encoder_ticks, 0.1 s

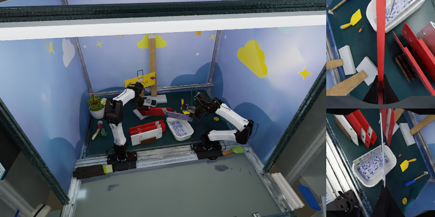R joints 42 34 52 -69 5 -30, 132 -196 214, 53 35 -77, 83 -41 38, 1. L joints -27 89 77 -56 19 83, 292 96 183, 19 -46 -87, -88 31 -36, 9. Camera -795 143 1051, 77 -12 -62, -15 -99 0
2529,2438,2638,1268,2105,1709,1,1743,3056,2929,1406,2264,2990,9

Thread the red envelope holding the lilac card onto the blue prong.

2489,2462,2652,1284,2079,1681,0,1743,3056,2929,1406,2264,2990,0
